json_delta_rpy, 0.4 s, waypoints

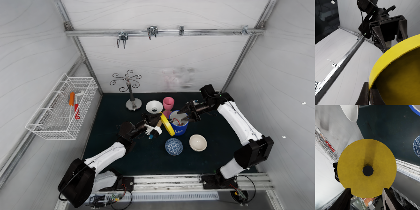R 277 -75 300, -7 87 -48, -39 -47 -79, 49. L 267 45 323, 45 -86 25, -23 -38 -90, 4. Camera -131 64 888, 64 -1 -77, -2 -100 0

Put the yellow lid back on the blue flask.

{"right": {"position": {"x": -1.2, "y": -0.1, "z": 1.0}, "rotation": {"roll": 0.2, "pitch": -0.2, "yaw": 0.1}, "grip": 0.54}, "left": {"position": {"x": 0.6, "y": 0.5, "z": 0.5}, "rotation": {"roll": -0.4, "pitch": -0.9, "yaw": -0.5}, "grip": 0.00}}
